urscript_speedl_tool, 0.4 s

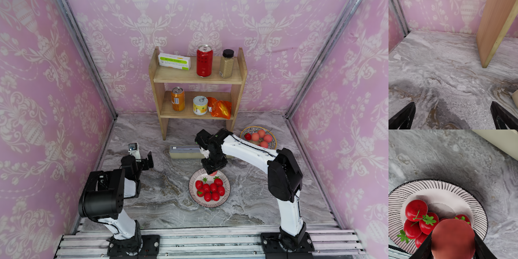R 87 790 420, -3 100 2, 88 2 47, 44. L -270 804 515, -4 36 93, 100 -5 6, 94. Camera 885, 0 76 65, 100 0 0

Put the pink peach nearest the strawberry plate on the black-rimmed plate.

speedl(in_tool([-0.001, -0.017, 0.060, -0.03, -0.06, -0.06]), a=5) # right
rq_move(150) # right
speedl(in_tool([0.000, 0.000, 0.000, 0.00, 0.00, 0.00]), a=5) # left
rq_move(0) # left
